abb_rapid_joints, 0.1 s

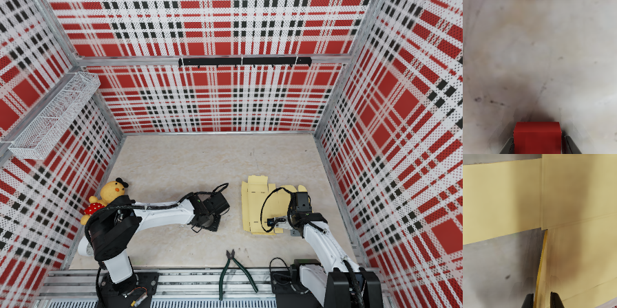R joints 0 60 25 -34 10 -91, 210 -331 31, 36 -17 -92, 93 1 36, 15. L joints -57 104 62 -38 -10 -40, 214 28 15, 23 -6 -97, -28 -96 -1, 37. Camera -120 -68 875, 64 0 -77, -1 -100 -1
T_ROB_R: MoveAbsJ [0.3,59.8,25.0,-34.0,10.0,-90.8], vmax, fine, tool0;
T_ROB_R: g_MoveTo 15.1;
T_ROB_L: MoveAbsJ [-57.0,103.8,62.4,-38.0,-9.7,-39.7], vmax, fine, tool0;
T_ROB_L: g_MoveTo 36.6;

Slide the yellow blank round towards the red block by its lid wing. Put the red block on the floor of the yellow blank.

T_ROB_R: MoveAbsJ [0.4,59.7,25.0,-34.0,10.0,-90.7], vmax, fine, tool0;
T_ROB_R: g_MoveTo 0.0;
T_ROB_L: MoveAbsJ [-57.0,103.4,62.1,-37.7,-9.7,-39.7], vmax, fine, tool0;
T_ROB_L: g_MoveTo 0.0;
